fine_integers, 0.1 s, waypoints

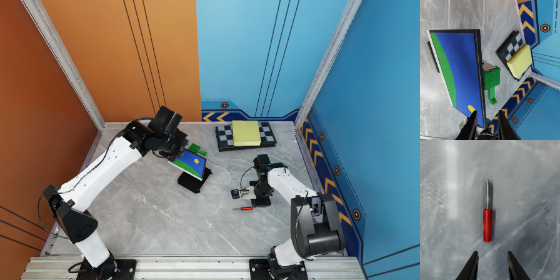R 239 -245 56, 0 17 -99, 100 9 1, 32. L 353 31 287, 49 -34 -80, 66 -45 59, 24. Camera -126 -66 896, 64 0 -77, 0 -100 0
23896,-24488,5609,-20372,-22315,-1835,3202,35274,3090,28678,22563,11892,3941,2383

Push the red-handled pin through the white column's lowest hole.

23444,-24270,2439,-20458,-22237,-1829,3338,35274,3090,28678,22527,11873,3993,2376
